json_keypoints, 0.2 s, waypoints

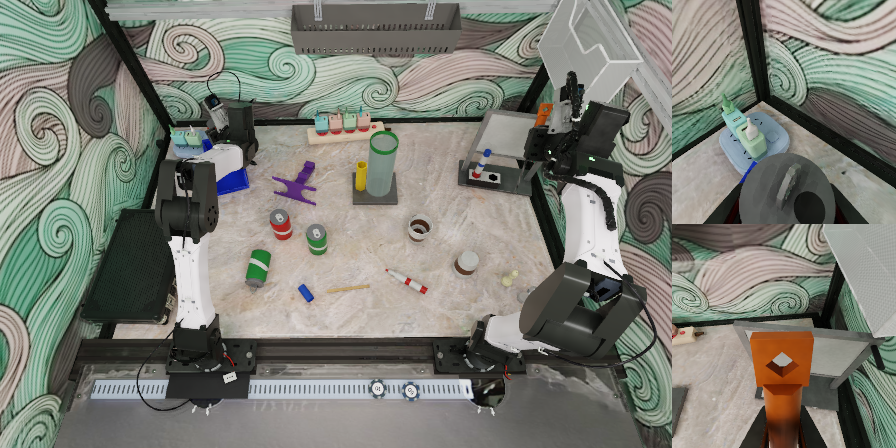R 410 -423 293, 87 -4 -49, -6 -100 -3, 18. L 602 361 131, 68 64 -35, 68 -74 -2, 52. Camera -157 2 876, 51 2 -86, 0 -100 -2
{"right": {"points": [306.0, -418.3, 351.8, 411.7, -404.1, 293.7, 409.3, -442.0, 292.5]}, "left": {"points": [520.1, 283.9, 172.7, 626.6, 334.3, 130.0, 577.7, 387.4, 131.8]}}

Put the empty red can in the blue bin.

{"right": {"points": [305.4, -452.4, 325.9, 404.7, -444.1, 257.0, 401.6, -477.2, 256.5]}, "left": {"points": [516.6, 286.8, 134.2, 619.0, 342.1, 89.3, 571.6, 391.0, 93.3]}}
